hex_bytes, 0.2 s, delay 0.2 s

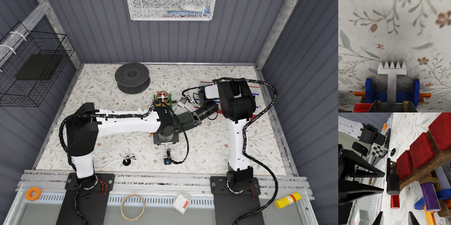R 45 747 427, -85 26 -46, -3 84 55, 28. L -24 745 363, -3 97 25, -100 -1 -9, 33. Camera 818, -1 83 56, 100 1 0

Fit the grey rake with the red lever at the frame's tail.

87674C7B37B87FB770B207B07F976C88A8B2680A38
